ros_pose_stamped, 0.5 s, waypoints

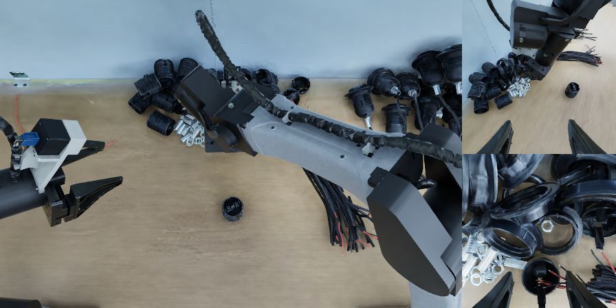R 343 -10 28, 36 0 -93, 3 -100 1, 56. L 225 171 195, 45 -77 -45, -86 -51 2, 58. Camera 54 -5 687, 35 0 -93, 0 -100 0
right_pose: {position: {x: 0.3425, y: -0.0101, z: 0.0279}, orientation: {x: 0.983, y: 0.014, z: 0.183, w: 0.002}}
right_gripper: {position: 0.0560}
left_pose: {position: {x: 0.2246, y: 0.1708, z: 0.1954}, orientation: {x: 0.741, y: -0.417, z: 0.453, w: 0.267}}
left_gripper: {position: 0.0580}

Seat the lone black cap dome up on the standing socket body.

right_pose: {position: {x: 0.3412, y: -0.0115, z: 0.0244}, orientation: {x: 0.983, y: 0.013, z: 0.182, w: 0.003}}
right_gripper: {position: 0.0559}
left_pose: {position: {x: 0.2238, y: 0.1697, z: 0.1972}, orientation: {x: 0.734, y: -0.421, z: 0.461, w: 0.267}}
left_gripper: {position: 0.0570}
